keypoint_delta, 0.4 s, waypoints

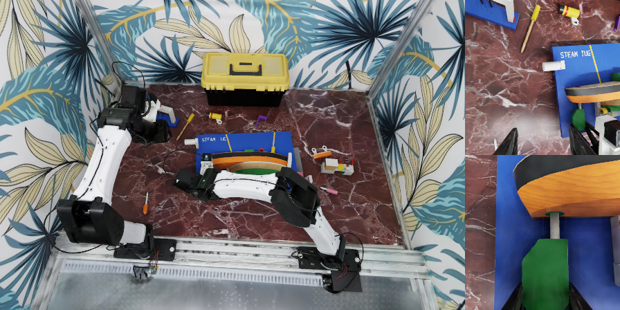R -80 930 408, -3 86 50, 100 2 3, 37. L -221 755 504, 25 88 40, 97 -24 -7, 47. Camera 979, 1 87 50, 100 -1 0

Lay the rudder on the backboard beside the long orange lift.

R500499517536500502461499500 L500500500496501500504499500
